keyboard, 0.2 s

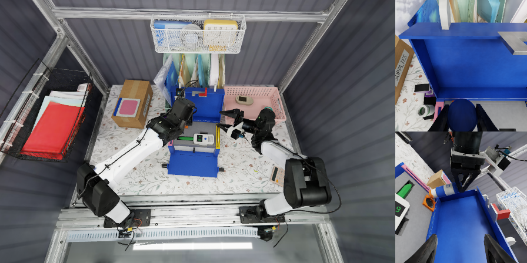R 111 622 385, -96 1 30, 14 -85 50, 57. L -60 617 423, 4 60 80, 100 0 -5, 34. Camera 850, 1 89 46, 100 -1 0

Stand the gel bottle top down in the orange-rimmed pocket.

R> d1 L> d1 r4 w1 i3 x34
